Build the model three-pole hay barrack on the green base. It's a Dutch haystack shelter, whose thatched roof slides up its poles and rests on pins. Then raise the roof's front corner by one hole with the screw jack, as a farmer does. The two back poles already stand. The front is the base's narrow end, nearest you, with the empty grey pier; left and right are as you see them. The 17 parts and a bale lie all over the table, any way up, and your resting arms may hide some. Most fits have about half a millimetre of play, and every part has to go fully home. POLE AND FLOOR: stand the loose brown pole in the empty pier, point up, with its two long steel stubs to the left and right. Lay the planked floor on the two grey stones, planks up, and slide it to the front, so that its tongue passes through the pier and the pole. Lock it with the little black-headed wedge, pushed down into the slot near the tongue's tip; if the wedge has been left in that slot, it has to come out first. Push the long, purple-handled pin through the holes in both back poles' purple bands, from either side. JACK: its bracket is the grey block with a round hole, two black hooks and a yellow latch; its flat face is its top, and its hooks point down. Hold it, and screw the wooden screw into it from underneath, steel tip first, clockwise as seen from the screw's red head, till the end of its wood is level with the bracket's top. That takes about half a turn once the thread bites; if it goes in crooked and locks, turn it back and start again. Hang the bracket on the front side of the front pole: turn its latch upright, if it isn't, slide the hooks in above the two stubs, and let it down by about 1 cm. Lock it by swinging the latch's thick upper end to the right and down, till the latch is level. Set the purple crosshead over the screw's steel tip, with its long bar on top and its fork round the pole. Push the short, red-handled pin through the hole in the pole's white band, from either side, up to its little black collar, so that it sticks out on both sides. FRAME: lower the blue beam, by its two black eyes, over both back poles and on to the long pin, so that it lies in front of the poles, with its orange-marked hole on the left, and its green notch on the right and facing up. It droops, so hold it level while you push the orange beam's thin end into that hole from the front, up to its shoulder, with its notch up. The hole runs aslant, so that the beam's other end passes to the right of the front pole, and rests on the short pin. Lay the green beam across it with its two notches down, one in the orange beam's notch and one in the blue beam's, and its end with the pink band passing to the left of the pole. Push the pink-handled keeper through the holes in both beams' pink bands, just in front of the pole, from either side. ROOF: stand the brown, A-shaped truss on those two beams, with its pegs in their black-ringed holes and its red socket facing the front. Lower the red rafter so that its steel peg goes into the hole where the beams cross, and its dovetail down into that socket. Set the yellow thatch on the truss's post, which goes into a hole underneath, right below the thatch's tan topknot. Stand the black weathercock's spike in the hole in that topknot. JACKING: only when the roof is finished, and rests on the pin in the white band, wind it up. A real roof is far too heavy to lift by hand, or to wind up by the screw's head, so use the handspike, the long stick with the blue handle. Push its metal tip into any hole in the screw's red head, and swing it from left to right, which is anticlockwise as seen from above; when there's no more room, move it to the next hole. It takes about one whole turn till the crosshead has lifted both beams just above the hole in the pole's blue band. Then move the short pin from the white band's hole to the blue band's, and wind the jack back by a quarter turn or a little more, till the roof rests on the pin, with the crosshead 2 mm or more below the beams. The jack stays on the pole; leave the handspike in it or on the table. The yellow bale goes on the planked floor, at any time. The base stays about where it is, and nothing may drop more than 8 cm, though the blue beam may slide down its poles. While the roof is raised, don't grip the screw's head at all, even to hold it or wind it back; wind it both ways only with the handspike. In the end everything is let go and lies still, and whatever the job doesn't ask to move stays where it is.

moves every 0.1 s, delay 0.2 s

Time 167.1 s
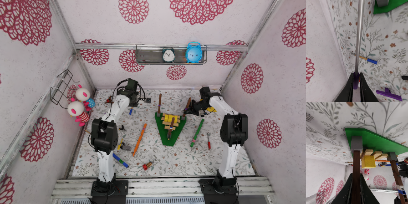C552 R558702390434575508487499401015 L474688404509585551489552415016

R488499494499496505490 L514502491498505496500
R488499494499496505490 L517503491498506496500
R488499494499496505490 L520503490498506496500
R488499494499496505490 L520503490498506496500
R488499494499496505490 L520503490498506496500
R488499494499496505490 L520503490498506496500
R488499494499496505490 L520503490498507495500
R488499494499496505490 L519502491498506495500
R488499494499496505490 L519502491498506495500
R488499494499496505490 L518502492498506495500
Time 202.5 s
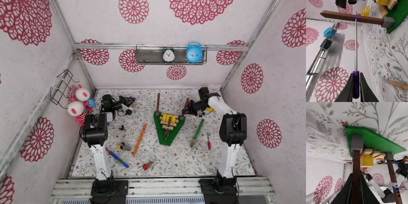C552 R555702390431572506490499401015 L470688407585509552497599488016

R500500497 L535502483498513499500
R500500497 L535502483498513499500
R500500497 L535502483498513499500
R500500497 L535502483498513499500
R500500497 L535502483498513499500
R500500497 L535502483498513499500
R501500497 L535502483498513499500
R500500497 L534502483498513499500
R500500497 L500500500500500500500
R500500497
R500500497 L503500499
R500500498 L505500499
R501500498 L507502495498506499500
R501500498 L508504491497511499500
R501500498 L508504490496513499500
R501500498 L508504487496514498500
R502500499 L507505485495515498500
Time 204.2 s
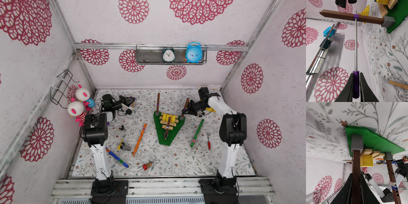C552 R555702390430572506491499400016 L470688408586509551497599487016

R502500499 L507505484495516497500
R502500499 L507505484495516497500
R502500499 L507505484495516497500
R502500499 L505503487497514497500
R502500499 L504501489498513497500
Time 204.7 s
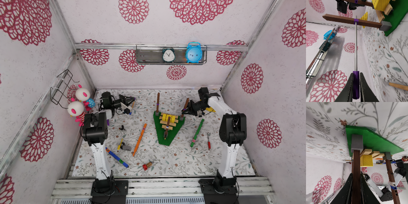C552 R555702389430571505491499400016 L470689408590510543496599485016

R502500499 L504501489498511497500
R502500500 L504501489498509498500
R502500500 L504501489498508498500
R502500500 L504501489498507498500
R502500500 L504501488499507498500
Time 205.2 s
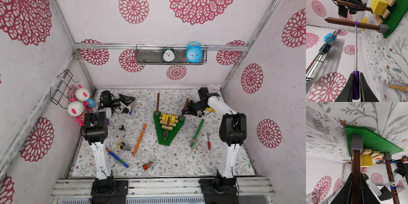C552 R554702389430571505491499400016 L470689408592510538496599485016

R503500500 L504501488499507498500
R502500500 L505501489499507498500
R502500500 L505501490499506498500
R502500500 L505500491499506498500
R503500500 L505500492499505498500
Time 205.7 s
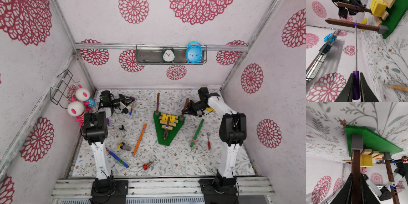C552 R554702389430572505492499400016 L470689408592510537496599484016

R503500500 L505500492499505499500
R503500500 L505500494499504499500
R503500500 L505500495499503499500
R502500500 L505500495499503499500
R502500500 L505500495
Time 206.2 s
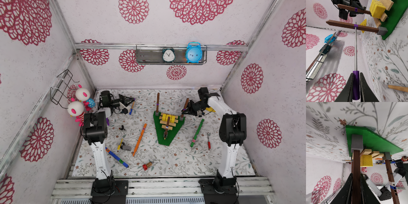C552 R554702389430572505492499400016 L469689407593509536496599484016

R502500500 L505500495
R502500500 L505500496
R502500500 L505500496
R502500500 L505500496
R502500500 L504500496
L504500496
L503500497
L503500497
L502500498
L502501498
L502500498
L502500498
L502501498
L501501498
L502500498
L502500499
hold
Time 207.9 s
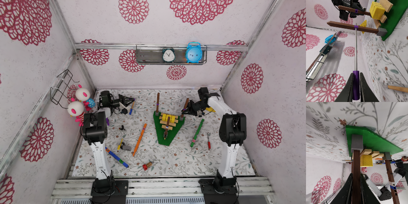C552 R554702389430572505492499400016 L469689407593509534497599484016

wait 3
L503500498500501500490
L505500497500502499490
L511500496500503500490
L516500495500504500490
L519499495500505500490
L522499494501505500490
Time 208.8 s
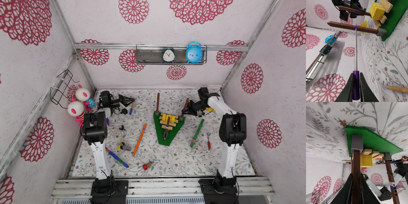C552 R554702389431572505492499400016 L469689406594509534497599483015

L525500494501506500490
L528500494501506500490
L530500494501506501490
L531500494501506501490
L532500493501506501490
R499500502 L533500493501507501490
